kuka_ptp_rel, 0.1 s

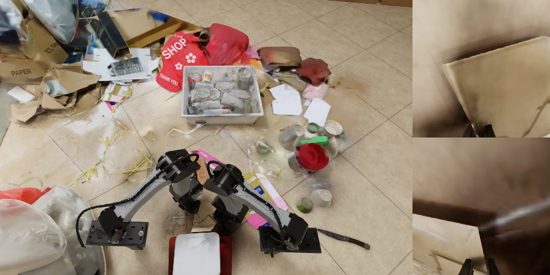R joints 57 168 46 51 -11 97, 122 -64 25, 1 36 -93, -61 -74 -29, 15. L joints -48 165 60 24 19 -24, 166 47 22, -14 -33 -93, -39 -85 36, 11. Camera -140 -12 1217, 53 1 -85, 3 -100 0

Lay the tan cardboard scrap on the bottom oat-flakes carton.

R: PTP_REL {A1 -0.65, A2 -0.90, A3 -0.42, A4 -0.35, A5 -0.34, A6 -0.62}
R: GRIP(16.0)
L: PTP_REL {A1 0.81, A2 -0.70, A3 0.18, A4 -1.32, A5 0.26, A6 0.96}
L: GRIP(10.6)
